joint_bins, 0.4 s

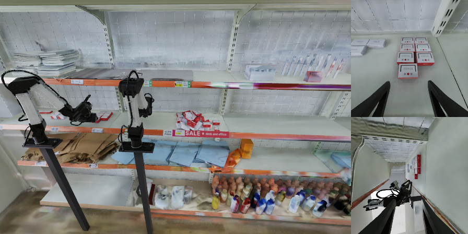R joints -6 90 22 31 -71 53, 287 -180 118, 36 91 -19, -3 -20 -98, 50. L joints -58 90 28 11 -46 -42, 264 111 59, 84 1 -54, 1 -100 0, 73. Camera -758 -599 666, 87 6 -49, 7 -100 0

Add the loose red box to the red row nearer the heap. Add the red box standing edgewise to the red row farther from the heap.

128 128 128 128 128 128 137 128 127 128 128 128 128 200
